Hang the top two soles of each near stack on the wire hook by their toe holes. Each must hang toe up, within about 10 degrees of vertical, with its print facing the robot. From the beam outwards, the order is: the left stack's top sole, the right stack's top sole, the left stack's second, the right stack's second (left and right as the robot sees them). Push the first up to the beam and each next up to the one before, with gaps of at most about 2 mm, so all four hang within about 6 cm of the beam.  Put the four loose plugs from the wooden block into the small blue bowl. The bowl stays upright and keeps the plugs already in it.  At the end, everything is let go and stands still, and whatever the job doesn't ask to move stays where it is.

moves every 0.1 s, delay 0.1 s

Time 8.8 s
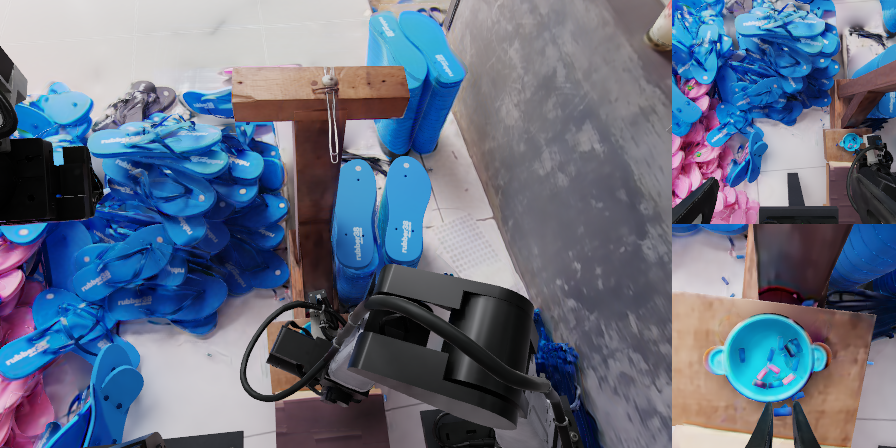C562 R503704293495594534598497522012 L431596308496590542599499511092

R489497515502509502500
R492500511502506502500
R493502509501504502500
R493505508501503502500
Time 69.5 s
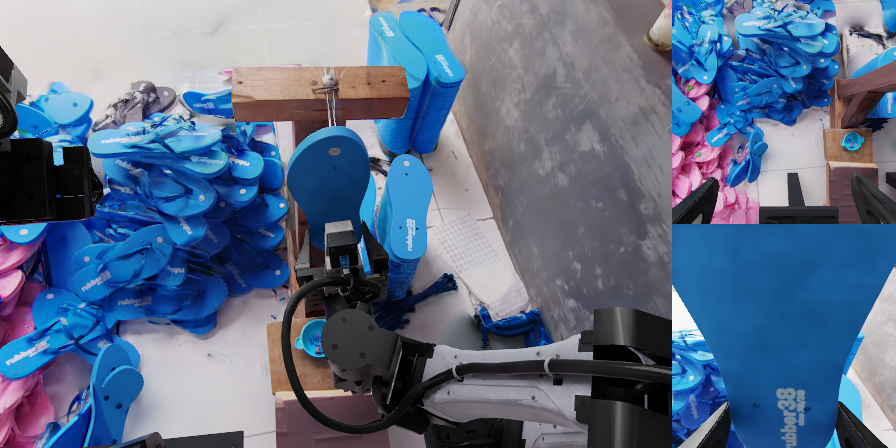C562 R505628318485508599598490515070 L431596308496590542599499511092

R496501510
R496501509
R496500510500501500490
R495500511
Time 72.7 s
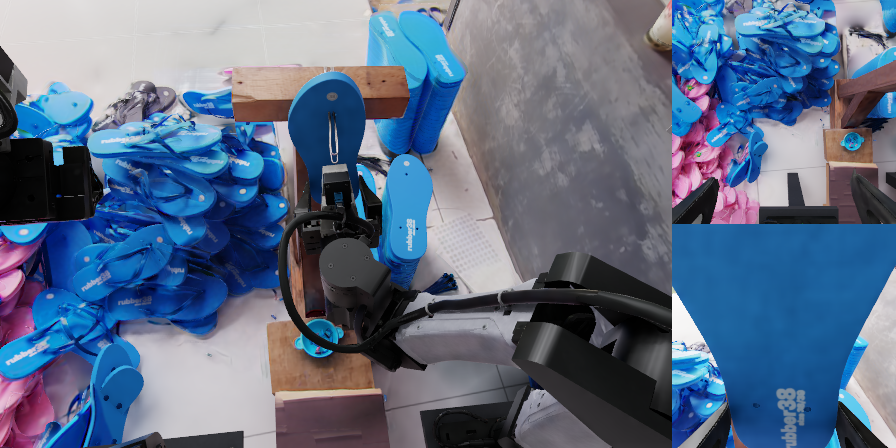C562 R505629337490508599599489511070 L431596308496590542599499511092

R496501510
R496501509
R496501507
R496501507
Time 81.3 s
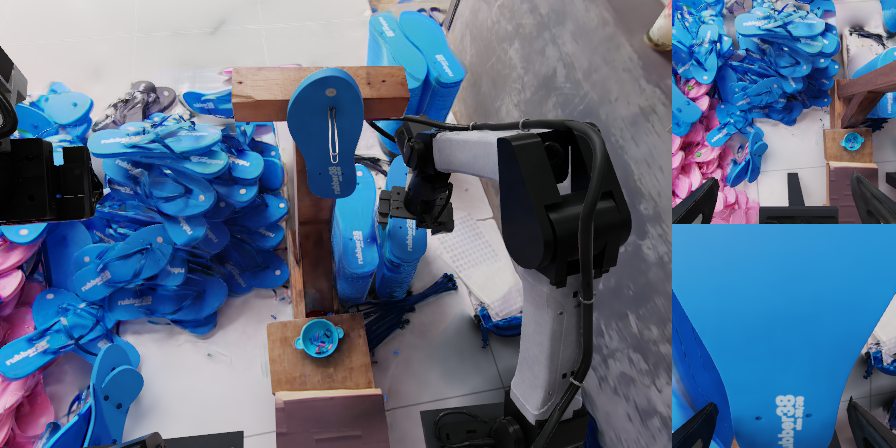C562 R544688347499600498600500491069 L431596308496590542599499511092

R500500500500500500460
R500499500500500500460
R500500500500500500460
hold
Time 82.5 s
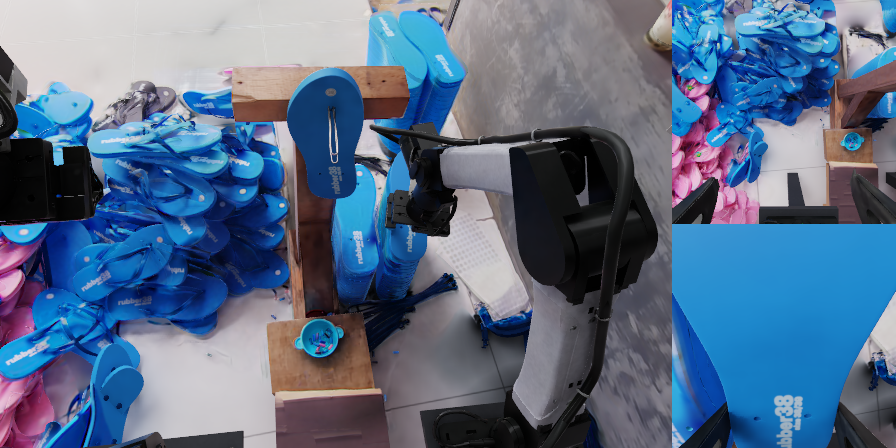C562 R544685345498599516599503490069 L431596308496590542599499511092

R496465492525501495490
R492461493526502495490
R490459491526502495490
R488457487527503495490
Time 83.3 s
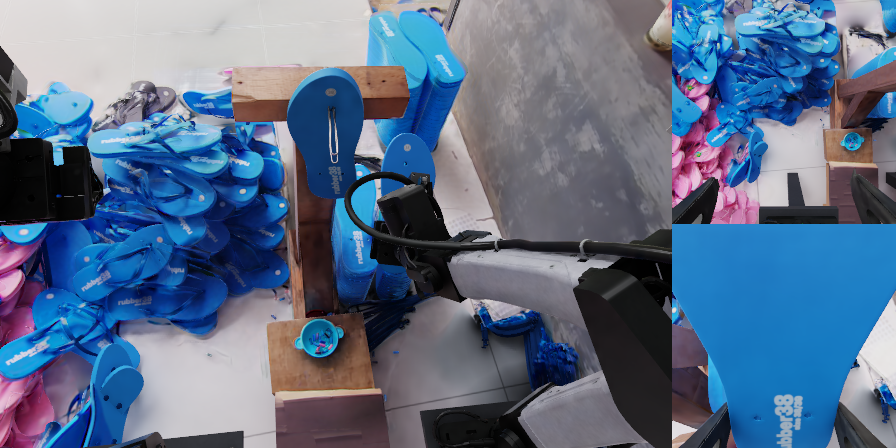C562 R534667332499577563600505496069 L431596308496590542599499511092

R497462474529506499490
R499461475529506500490
R500460476530506501490
R498458478530506501490
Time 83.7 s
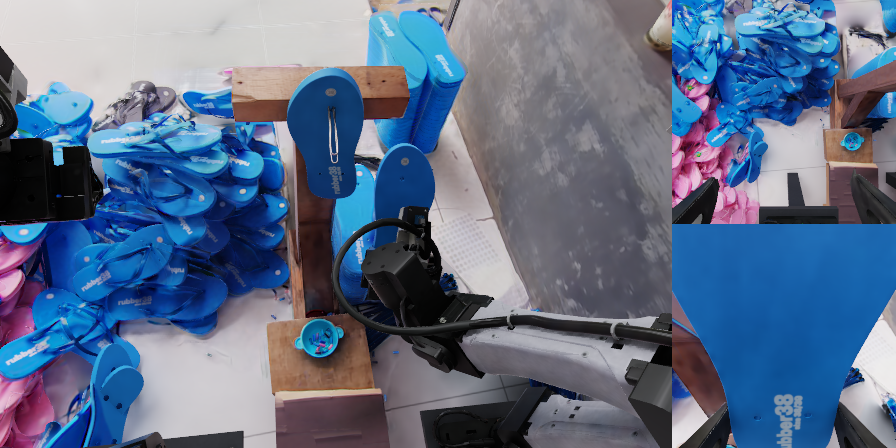C562 R529658320495555583600508501069 L431596308496590542599499511092

R498456478530506502490
R493450480530506502490
R489446480530506502490
R480443483527507501490
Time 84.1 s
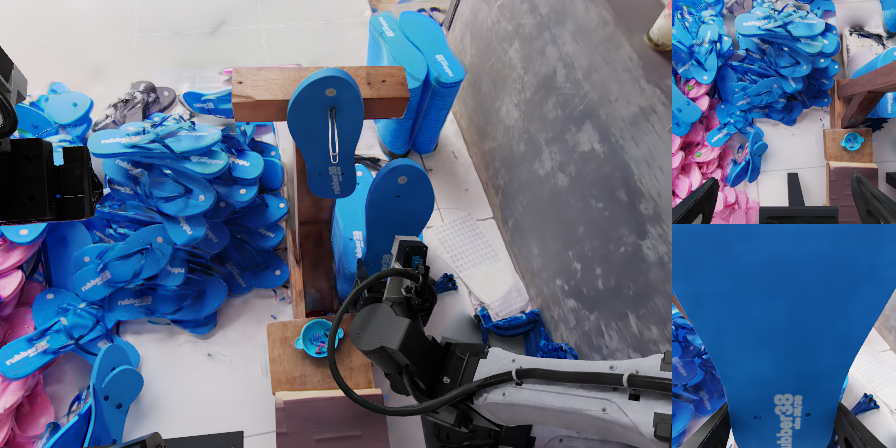C562 R521645312489528595599514507069 L431596308496590542599499511092

R475444485524508497490
R466447495519509494490
R459449502515509493490
R472464506510507492490
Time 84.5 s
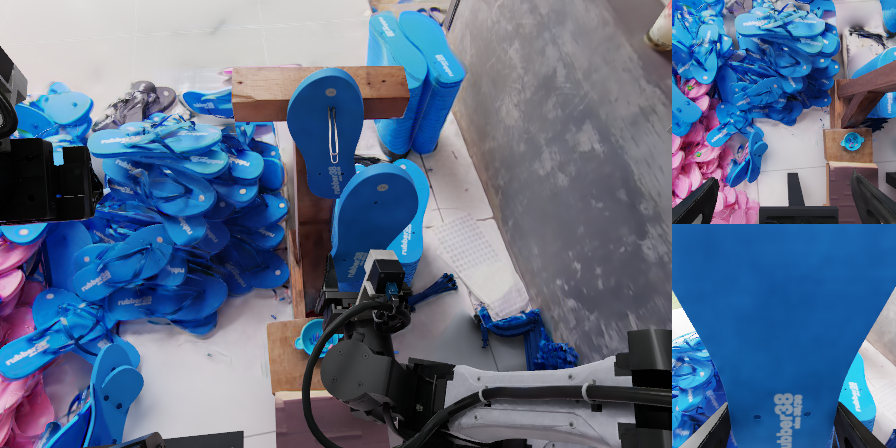C562 R507631311492510599599514506069 L431596308496590542599499511092

R486477505506506493490
R496486504503505493490
R496486505503504496490
R494485506503503499490
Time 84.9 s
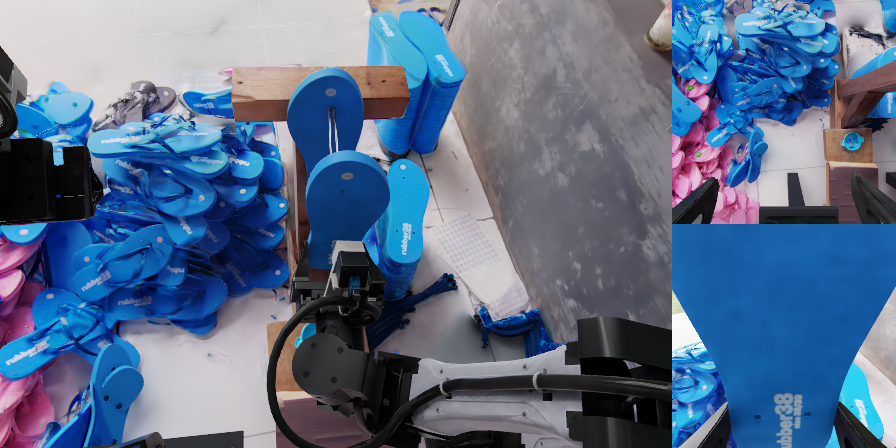C562 R505629312494508600599509505069 L431596308496590542599499511092

R495486507502503498490
R496488505502503499490
R496488503
R497490502
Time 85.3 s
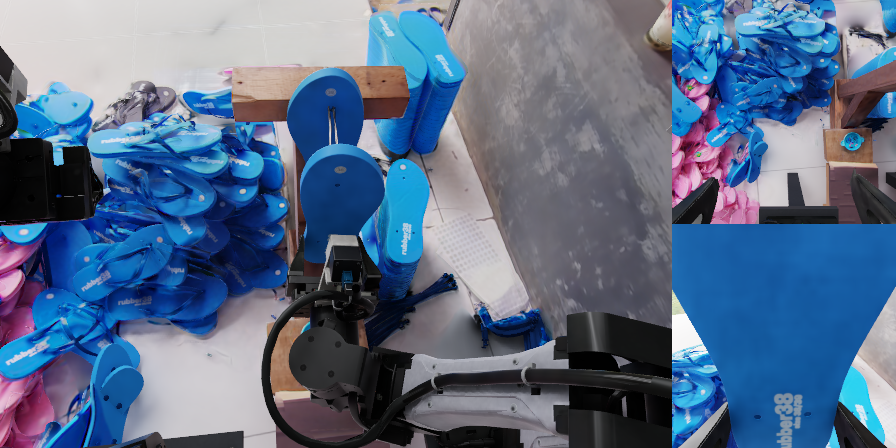C562 R504629313495507600600507504069 L431596308496590542599499511092

R498489502
R498488501
R498488501
R499491501
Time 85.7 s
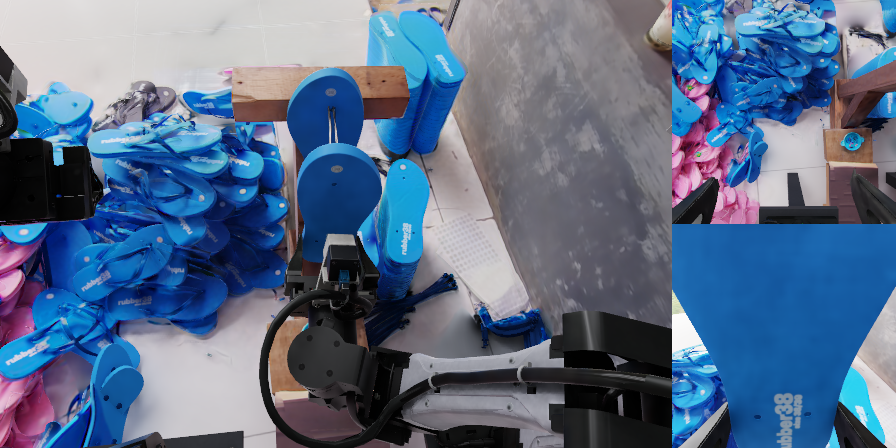C562 R503627314496506600600507504069 L431596308496590542599499511092

R501494500
R502496500
R501497500
R500497500
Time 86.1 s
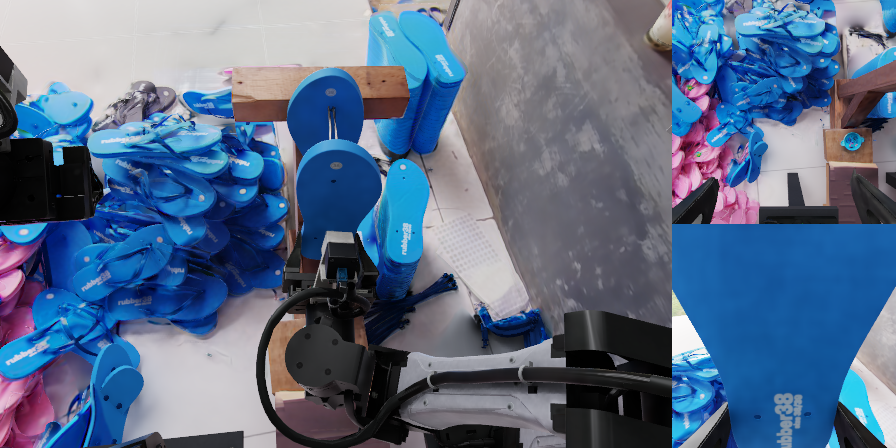C562 R503626314497506600600507503069 L431596308496590542599499511092

R500497500
hold
hold
hold
hold
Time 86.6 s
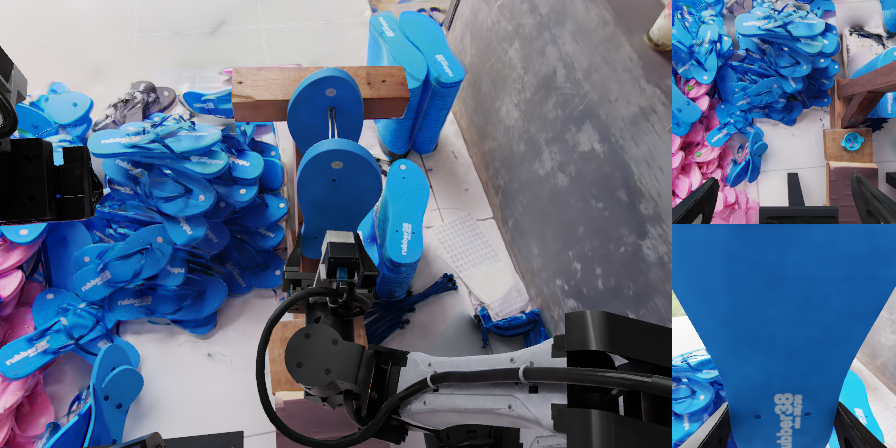C562 R503626314497506600600507502069 L431596308496590542599499511092

hold
hold
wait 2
R500501502499499500490
R499501504
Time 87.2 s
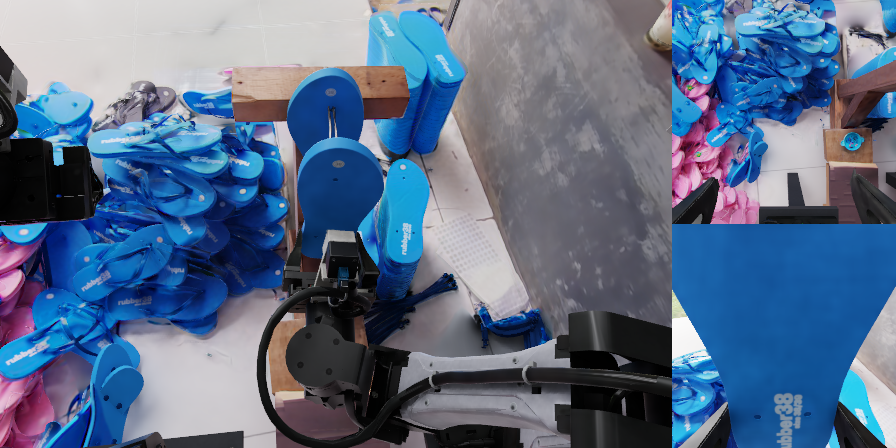C562 R504626314498506600600507502069 L431596308496590542599499511092

R498502506499498500490
R496502507499496501490
R495503507499495501490
R495503506499495501490
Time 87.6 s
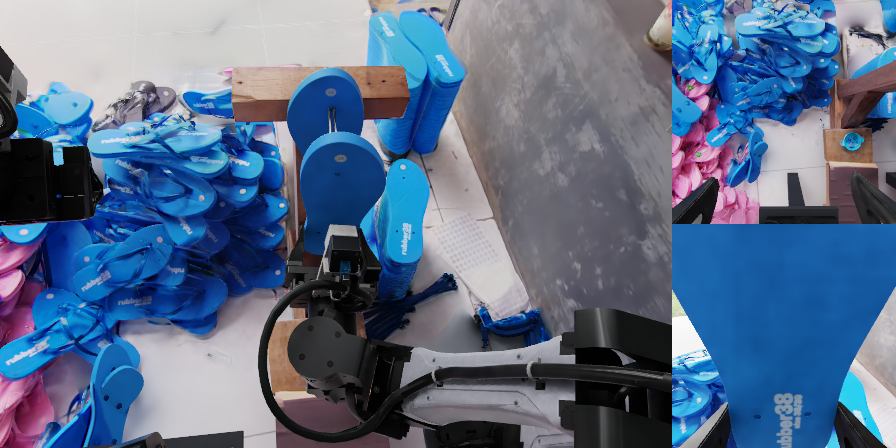C562 R504625316497506600600508502069 L431596308496590542599499511092

R495505506498495500490
R495505506498495499490
R495505507498496499490
R495504508499497500490
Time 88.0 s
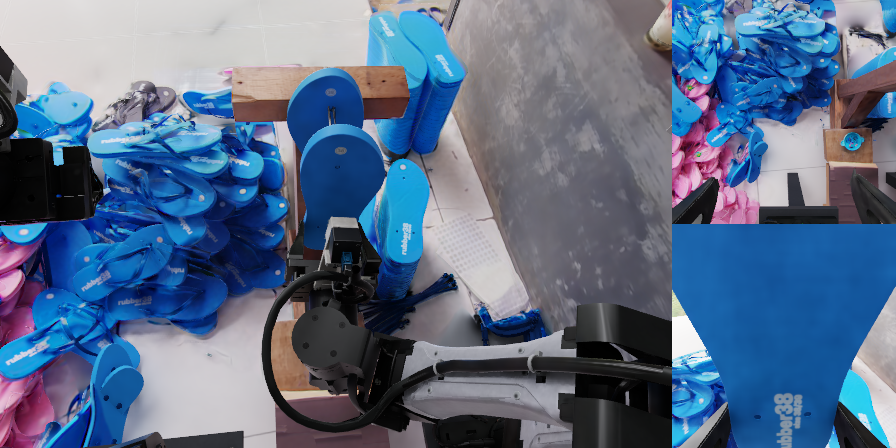C562 R504626318495507600600508504069 L431596308496590542599499511092

R495503506
R495503507
R496504508
R496505509
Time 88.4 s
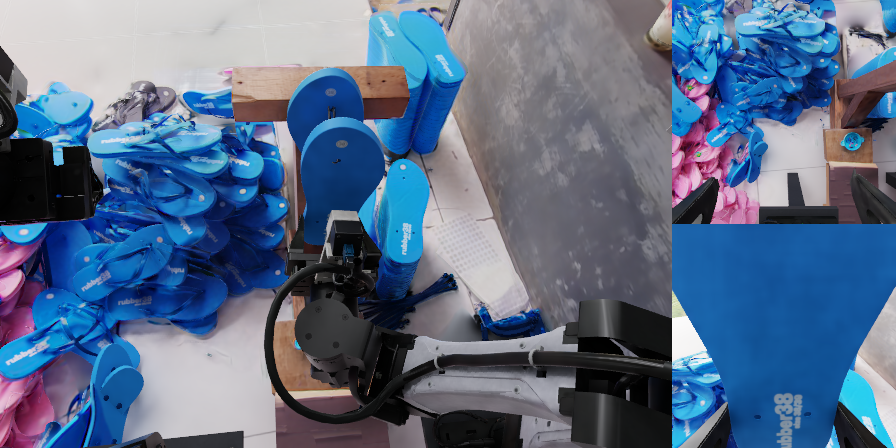C562 R503625320494507600599509505069 L431596308496590542599499511092

R496506510499500498490
R496506510
R496506510
R496506510
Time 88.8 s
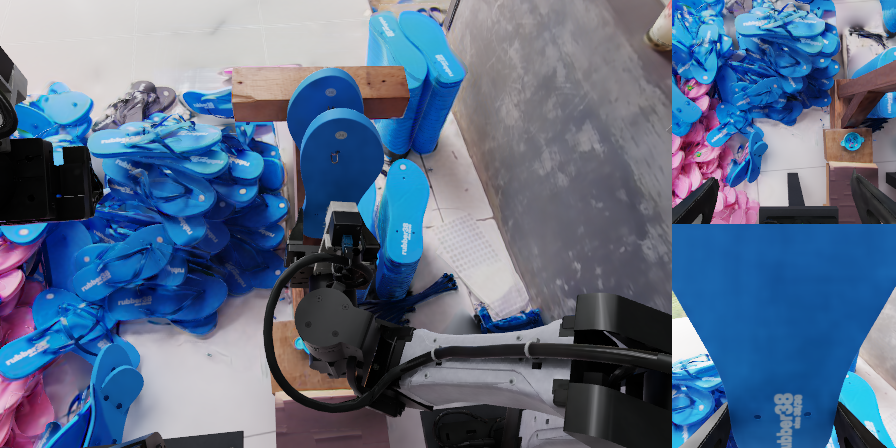C562 R503625323495507600599509504069 L431596308496590542599499511092

R496507510499500498490
R496507510
R496506510
R496506510500500498490
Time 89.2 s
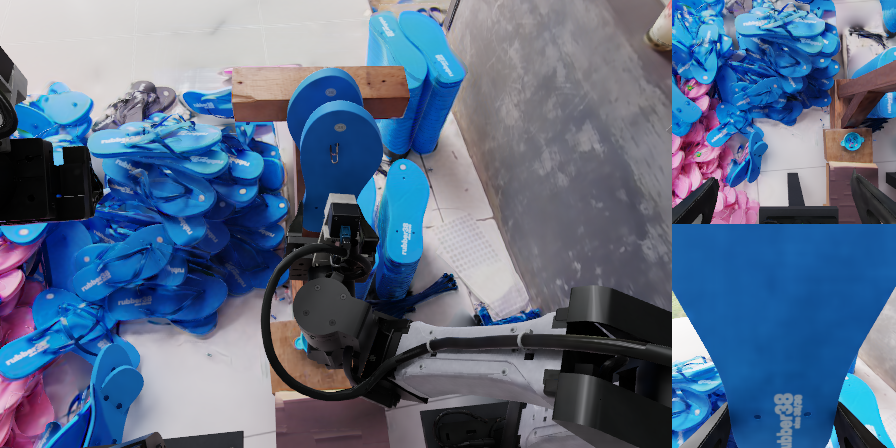C562 R503625325496507600600509503069 L431596308496590542599499511092

R496506510
R496507511
R496506511
R496506510
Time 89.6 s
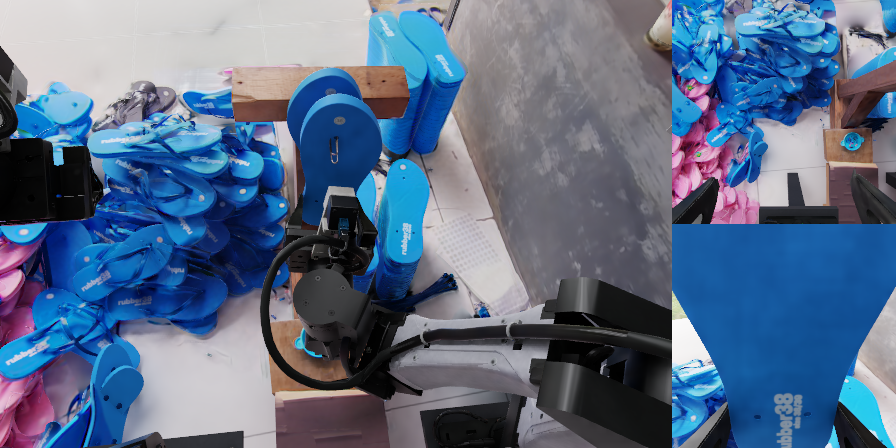C562 R503625328498507600600508502069 L431596308496590542599499511092

R496506510499500498490
R495506511
R495507510
R500500500500500500490
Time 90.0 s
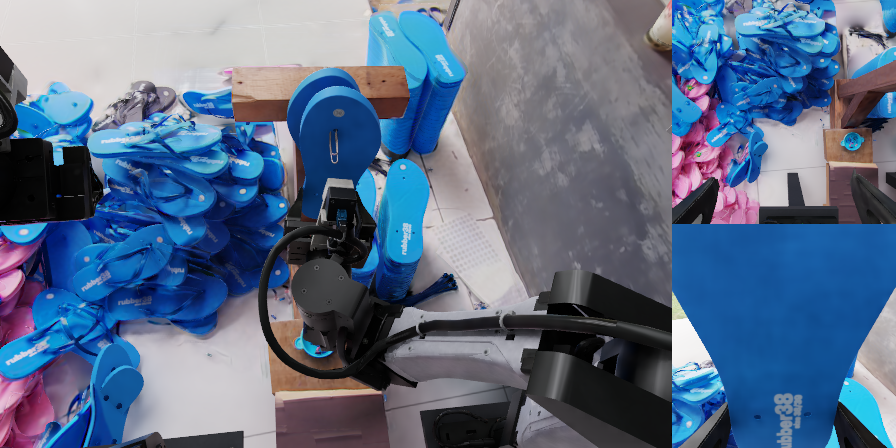C562 R503625330499507600600508501069 L431596308496590542599499511092

R500500500
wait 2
R498502504
R496504508499499499490
R495505510
R495505509
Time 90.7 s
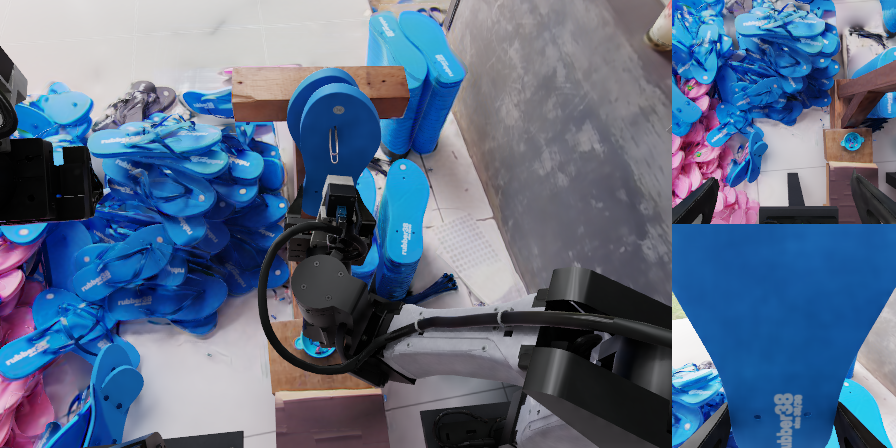C562 R503625332499507600600508500069 L431596308496590542599499511092

R494506510498499499490
R494507510
R493507511
R493507510498497500490
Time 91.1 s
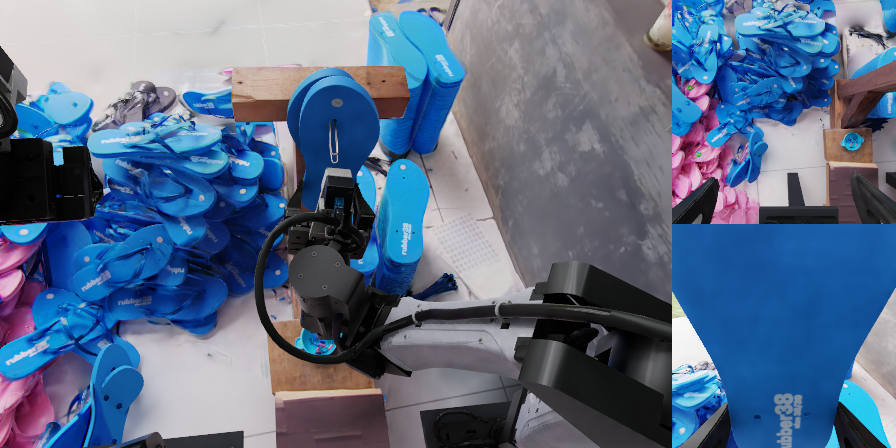C562 R503625334500507600600507499069 L431596308496590542599499511092

R493508510498497500490
R493508507499497500490
R493508505
R494508503
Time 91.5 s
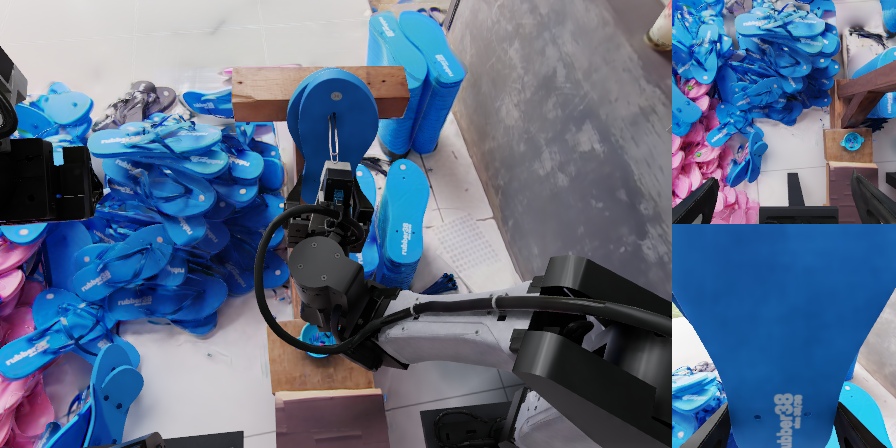C562 R503625335500507600600508500069 L431596308496590542599499511092

R494508503
R495508503
R495508503
R495507502
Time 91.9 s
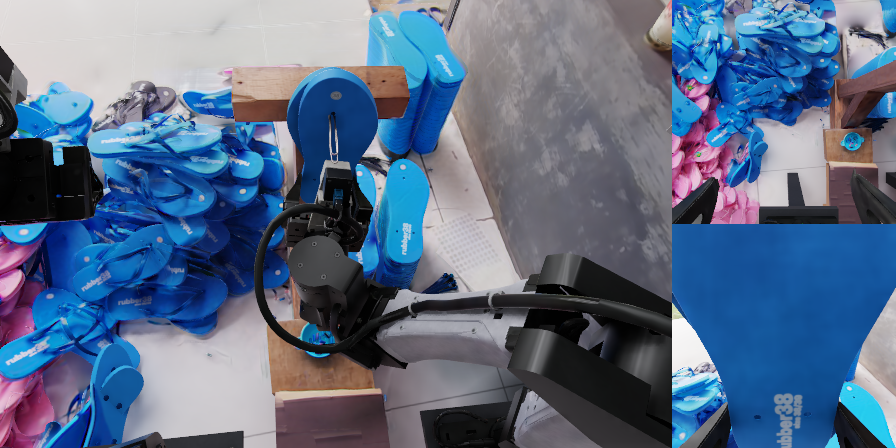C562 R502625336500507600600509500069 L431596308496590542599499511092

R496507501498498498490
R497507500498498498490
R497506500498498498490
R498506500
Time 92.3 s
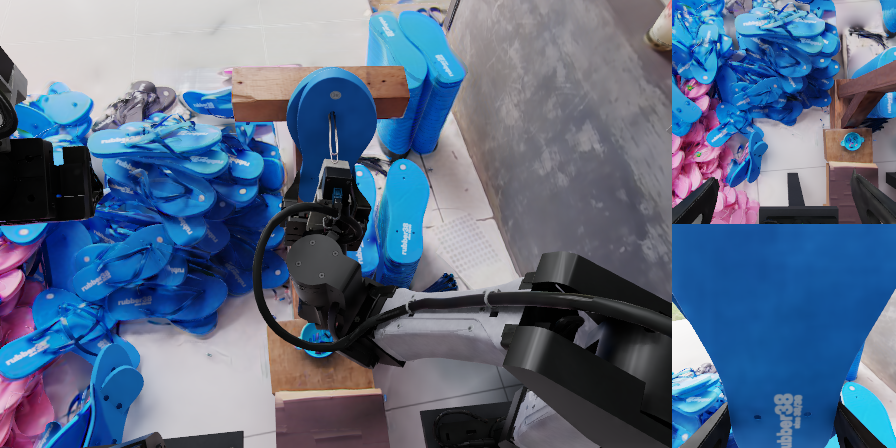C562 R502625336499508600600510500069 L431596308496590542599499511092

R499506500
R499505500
R499504500499499498523
R499504500499499498523
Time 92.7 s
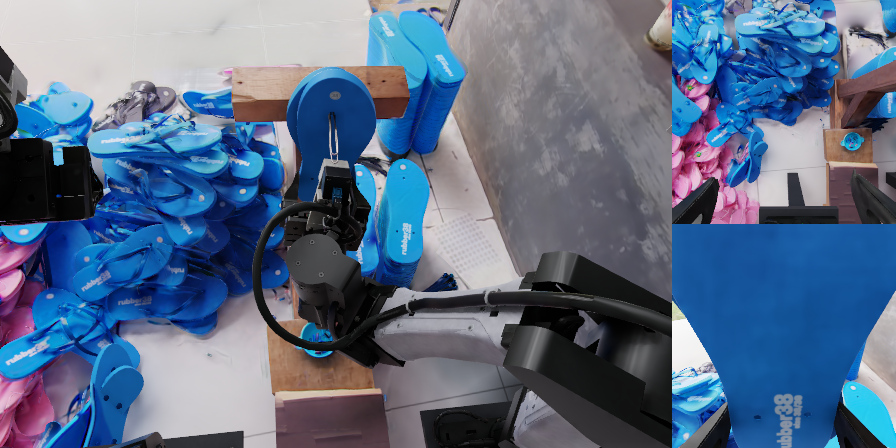C562 R501626336498509600600508501073 L431596308496590542599499511092

R500502499500500499518
R504493499502502502500
R505492499502503502500
R505493499502503502500
